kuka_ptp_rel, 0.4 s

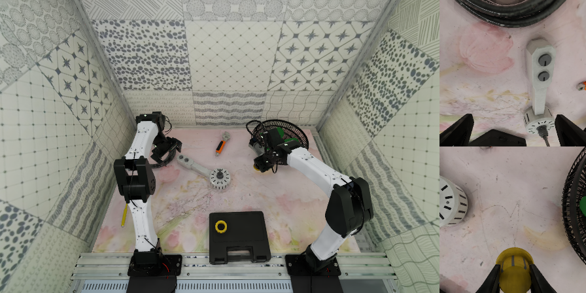R joints 24 99 82 -47 -4 -12, 382 -127 141, 36 23 -90, 58 -81 3, 31. L joints 2 124 119 -84 12 -48, 424 285 134, 2 -21 -98, 77 -63 15, 91. Camera -109 61 875, 63 -1 -78, 0 -100 1

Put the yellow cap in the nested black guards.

R: PTP_REL {A1 -3.75, A2 6.96, A3 8.19, A4 -0.19, A5 -0.27, A6 0.69}
R: GRIP(19.5)
L: GRIP(92.0)
